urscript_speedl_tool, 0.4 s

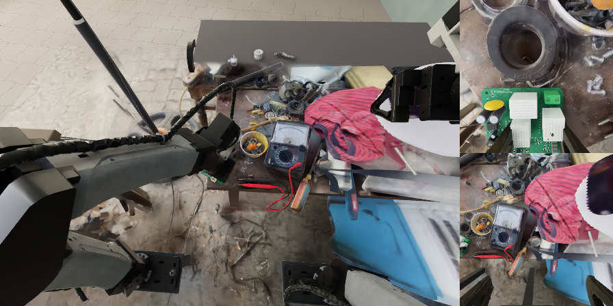R 282 241 202, 3 87 49, 100 -1 -5, 93. L -38 540 224, 15 96 25, 85 0 -52, 46. Camera 564, -2 89 46, 100 2 0

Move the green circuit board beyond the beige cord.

speedl(in_tool([0.000, 0.000, 0.000, 0.00, 0.00, 0.00]), a=5) # right
rq_move(0) # right
speedl(in_tool([-0.001, -0.001, -0.062, 0.00, 0.00, 0.00]), a=5) # left
rq_move(255) # left
